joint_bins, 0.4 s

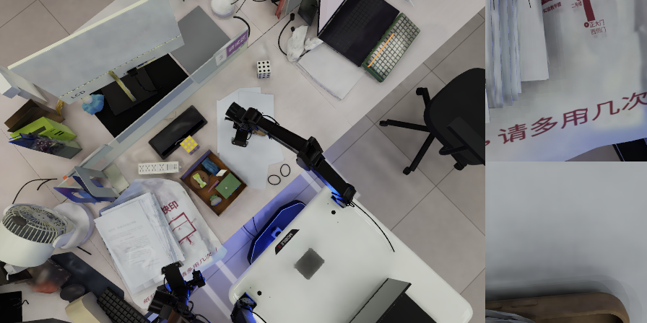R joints 8 143 127 -62 5 -111, 530 -243 20, 18 -5 -98, 86 48 13, 14. L joints 20 76 71 -69 15 43, 270 352 177, 31 -15 -94, -43 -90 0, 87. Camera 307 0 1279, 9 -10 -99, -73 -69 0

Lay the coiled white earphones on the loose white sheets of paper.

132 106 114 121 129 132 19 128 128 128 128 128 128 255
